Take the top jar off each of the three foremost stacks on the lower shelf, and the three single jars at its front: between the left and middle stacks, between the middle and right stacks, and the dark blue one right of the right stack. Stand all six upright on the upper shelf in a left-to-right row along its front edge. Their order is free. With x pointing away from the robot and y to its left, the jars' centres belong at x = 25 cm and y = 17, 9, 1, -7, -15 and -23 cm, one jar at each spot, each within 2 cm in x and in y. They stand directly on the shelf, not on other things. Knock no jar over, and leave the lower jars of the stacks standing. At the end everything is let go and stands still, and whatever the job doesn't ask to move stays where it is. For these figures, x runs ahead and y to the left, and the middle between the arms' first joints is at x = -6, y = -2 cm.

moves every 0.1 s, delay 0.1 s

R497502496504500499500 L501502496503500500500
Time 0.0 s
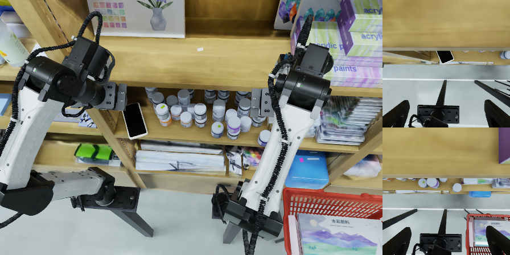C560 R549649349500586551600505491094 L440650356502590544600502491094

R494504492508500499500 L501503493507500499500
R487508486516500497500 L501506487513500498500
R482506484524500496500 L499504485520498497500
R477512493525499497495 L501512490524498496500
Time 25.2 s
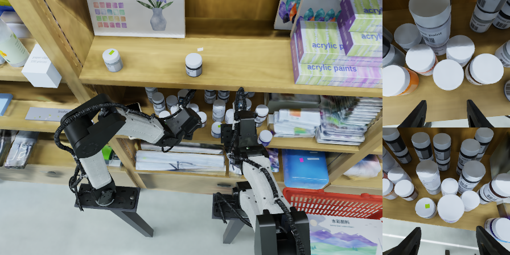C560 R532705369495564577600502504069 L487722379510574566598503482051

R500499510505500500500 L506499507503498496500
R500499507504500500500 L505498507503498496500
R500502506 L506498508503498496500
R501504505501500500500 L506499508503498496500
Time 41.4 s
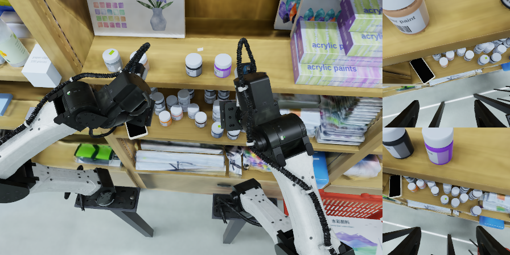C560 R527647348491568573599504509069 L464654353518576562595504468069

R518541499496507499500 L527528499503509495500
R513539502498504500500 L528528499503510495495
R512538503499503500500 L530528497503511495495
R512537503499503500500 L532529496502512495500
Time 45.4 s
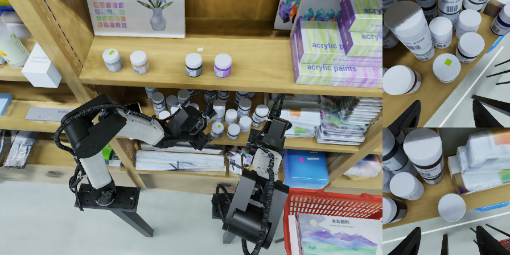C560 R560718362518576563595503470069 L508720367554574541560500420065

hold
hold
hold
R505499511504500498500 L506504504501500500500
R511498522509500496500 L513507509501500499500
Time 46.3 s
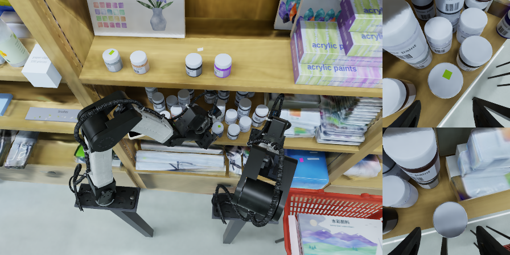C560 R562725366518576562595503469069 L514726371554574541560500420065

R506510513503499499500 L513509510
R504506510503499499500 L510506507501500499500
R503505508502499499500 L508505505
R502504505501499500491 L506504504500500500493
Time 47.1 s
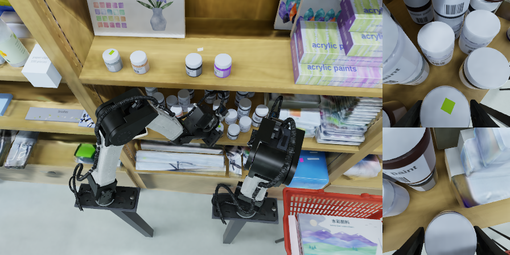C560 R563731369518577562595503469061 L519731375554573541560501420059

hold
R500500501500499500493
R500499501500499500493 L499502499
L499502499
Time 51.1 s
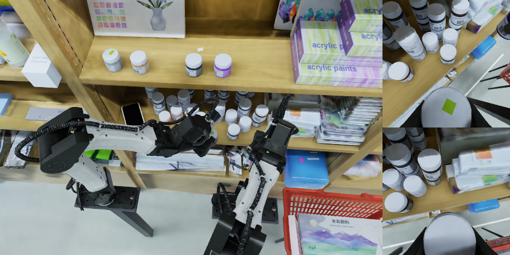C560 R559704355520571568596501472047 L510702352552571547568499426047

R473457467491493505490 L465443495499480505490
R474451476491493505490 L467436503500480504490
R475449483491493505490 L467434505500481504490
R476449489491493505490 L466436505500483506490
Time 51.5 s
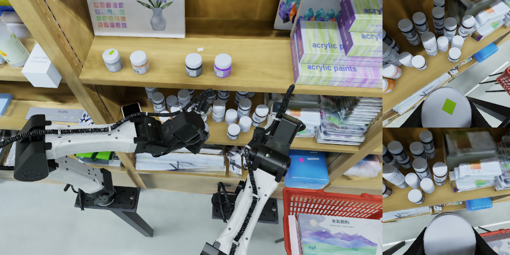C560 R554682348517569570597500477047 L503682349545572553578497437047

R480450492491495505490 L465438505500483507490
R484450493491498505490 L464438504500484507490
R487449493491500504490 L463439503500484507490
R488448494491501503490 L463441503500484508490
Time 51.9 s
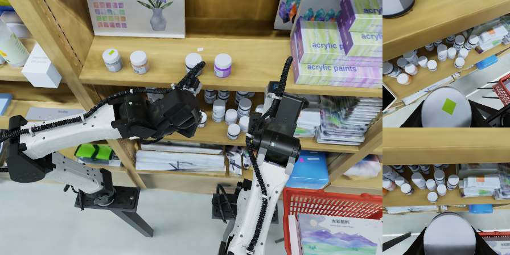C560 R546659348507570571599501489047 L497658350540571558585495448047

R490449494491501502490 L465445504500484510490
R491451499491502502490 L466452510499484511490
R493453504491502501490 L466455515499483512490
R496471518490503501490 L468472526499485512490
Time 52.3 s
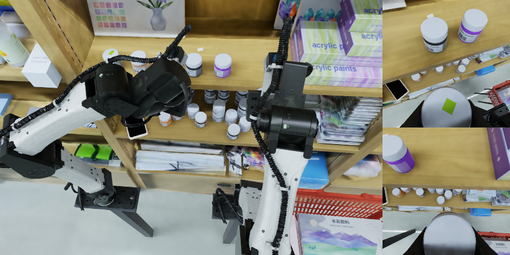C560 R540636348502569572600503495047 L491635351534570562591492459047

R499488529490504501490 L470486537500485512490
R502503532490504500490 L473501539499488513490
R503508537492504500490 L484506540499492511490
R504508541496503499490 L492508541499495508490
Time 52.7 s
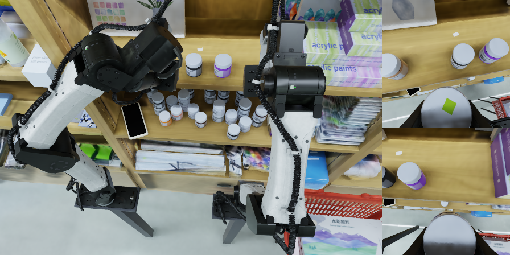C560 R537628357499574567600504497047 L483627362522571566596496473047

R504508541497503499490 L497509538499497506490
R503508544 L502512539500498504490
R503509547503502498490 L507514538
R503510543503502498490 L508516534501500501490
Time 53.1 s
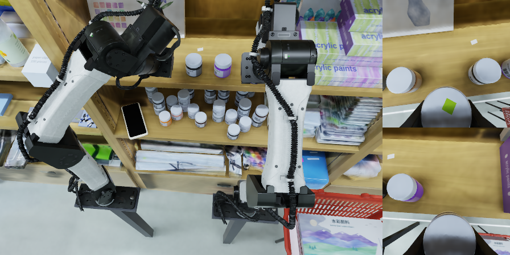C560 R537632367499578563600504497047 L479630373514573566598501479047

R504517536502502498490 L509520527
R503523530501502499490 L510519521501501500490
R503525526 L508517517
R503520522502502498490 L505509514502500498490
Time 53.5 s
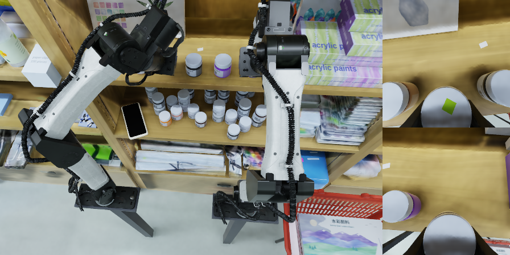C560 R537635374499577563600504497047 L479637379511575565598503479047

R503510518503502498490 L503500511503499497490
R503507514504502498490 L502497508504499496490
R502507511503502498490 L501499507504499497490
R502511510502502498490 L499502506503499498490
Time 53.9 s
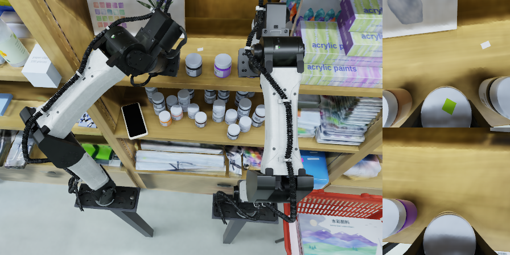C560 R537640377499578563600504497047 L481641382512575565598503479047

R502512509502502498490 L500502507503499498490
R503512508502503498490 L500503507503499498490
R503510508503503498490 L500502507502499498490
R503506508503503499490 L500501506
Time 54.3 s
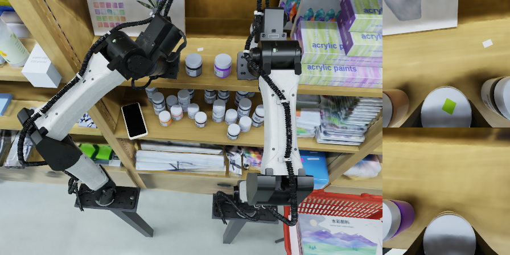C560 R537643378498578563600504498047 L481643382513574566598502479047

R504504508503503499490 L500500506
R503502507502503499490 L500501505
R503503506502503499490 L500500505
R503504506502503499490 L500501505
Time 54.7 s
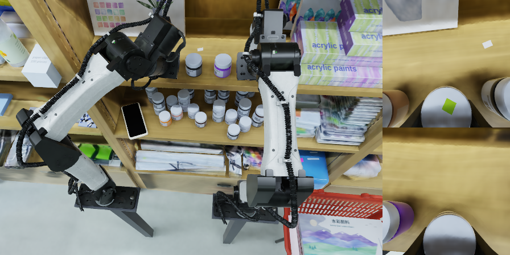C560 R537644378498577563600504498047 L481643382513574566598501479047

R503504506502503499490 L500500504
R503503505 L501501503
R502501504 L501501502
R501501502 L501501502
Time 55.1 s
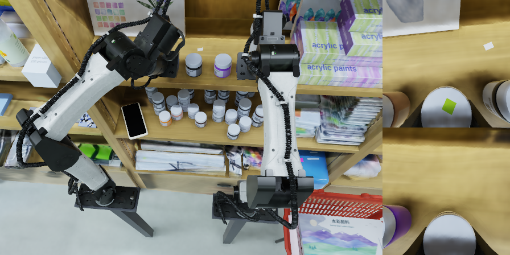C560 R538644380500576565600503496047 L480643383513574566598501480047

L501501501
L501501501
hold
hold
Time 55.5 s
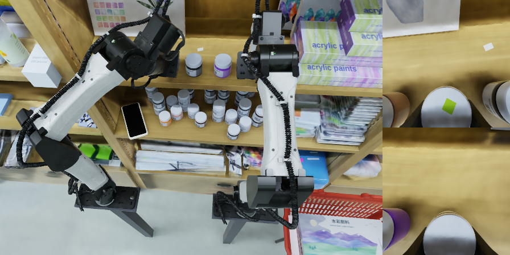C560 R538644380501576565600503495047 L480643383513574566598501480047

hold
hold
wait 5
R500501499499499500524 L500500500500500500524
R500501499499499500524 L500500500500500500524
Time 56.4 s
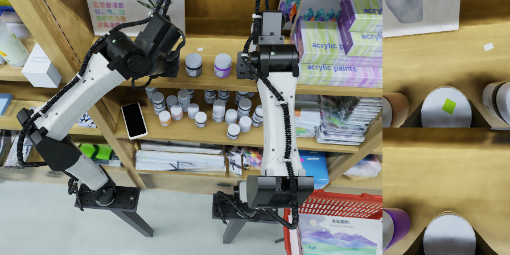C560 R538644380501576565600503495048 L481643383513574566598501480048

R500501499499499500520 L500500500500500500521
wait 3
R499496490 L497495491
R498491481 L496490482
R498485470 L493484471
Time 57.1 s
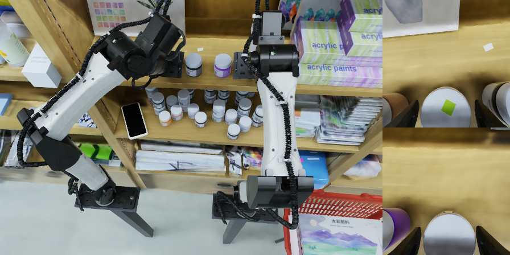C560 R538644380501576565600503495069 L481643383513574566598501480070

R498479462 L489479463
R498481470 L486482469
R498480466 L479479465500497501500
R497480462 L476474459500496501500
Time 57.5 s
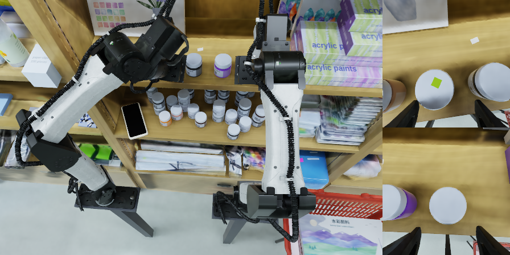C560 R538638371501575567600503495069 L483639376515574566597501477070

R498481461497500500500 L476473456501497501500
R498482463 L474475461501496501500
R498491473497500500500 L473488475499495503500
R499498483496500500500 L475495485499495504500
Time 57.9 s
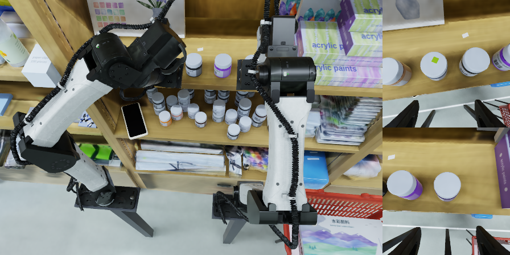C560 R537632362501574567600503496069 L482631366517572567597499477070

R500502491496500500500 L479499491499496504500
R500501495497500500500 L483500493500498504500
R500500496 L486499493500498503500
R500499497 L487498493
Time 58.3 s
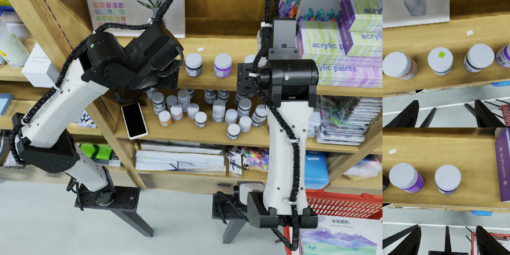C560 R537632359501575566600503496069 L480631364514573567598500479070

R500499498 L488498494
L491497496
L493496497
R500502502 L496497498
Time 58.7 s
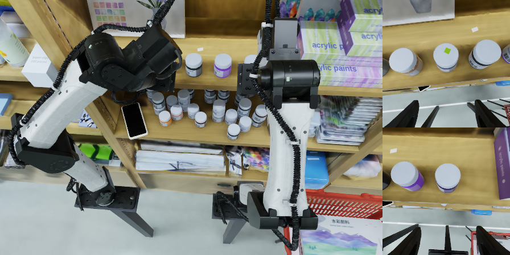C560 R537631358501575566600503496069 L477631363511574567598503480070

R500501502
hold
L502501501
L502501501
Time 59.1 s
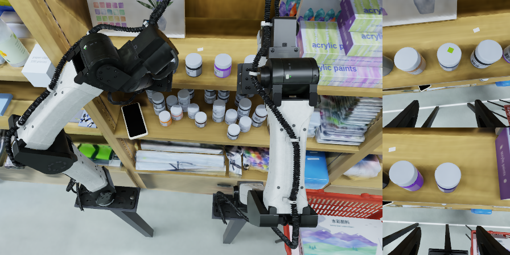C560 R537632359501576565600503496069 L476630363511573567598502481070

L502501501
L502501501
L502501501
L502500501
L502500501
L502500501
L502500501
L502500500
L502501500
L502500501
L502500500
L502500501
L502500500
L502500500
L502501500
L502501500
L502501500
L502501500
L502501501
L502501500
hold
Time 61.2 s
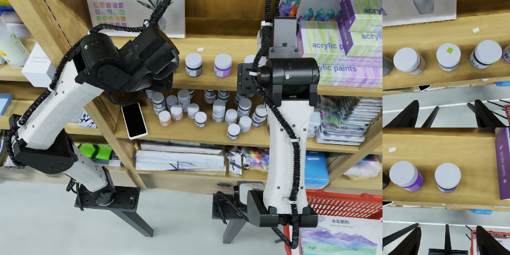C560 R537632359501576565600503496069 L476630363511573567598502481070

done
